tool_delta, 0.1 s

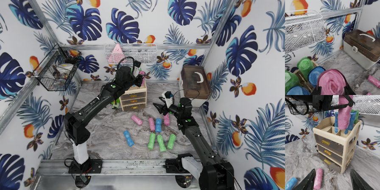R 94 616 440, -74 18 65, 66 4 75, 61. L -3 524 585, 58 28 77, 80 0 -60, 26. Camera 886, 0 78 62, 100 0 0

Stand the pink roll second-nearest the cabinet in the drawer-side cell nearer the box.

R463483515498472497501 L477500509500499500474
